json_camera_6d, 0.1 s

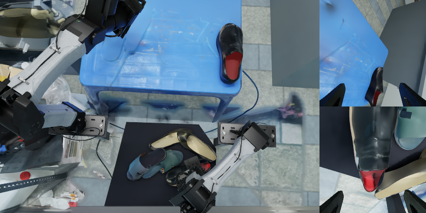R 178 316 1278, 11 14 98, -38 -91 17, 92. L -76 -297 816, 48 -46 75, 56 -51 -66, 83. Camera 1455, 0 -20 -98
{"right": {"position": [0.178, 0.316, 1.278], "rotation": [-0.919, 0.392, 0.047, -0.379, -0.909, 0.173], "gripper": 0.092}, "left": {"position": [-0.076, -0.297, 0.816], "rotation": [-0.683, -0.731, -0.012, 0.555, -0.507, -0.659], "gripper": 0.083}}

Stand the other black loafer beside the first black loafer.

{"right": {"position": [0.179, 0.315, 1.280], "rotation": [-0.918, 0.394, 0.051, -0.381, -0.909, 0.170], "gripper": 0.092}, "left": {"position": [-0.076, -0.298, 0.816], "rotation": [-0.682, -0.731, -0.013, 0.556, -0.507, -0.659], "gripper": 0.083}}
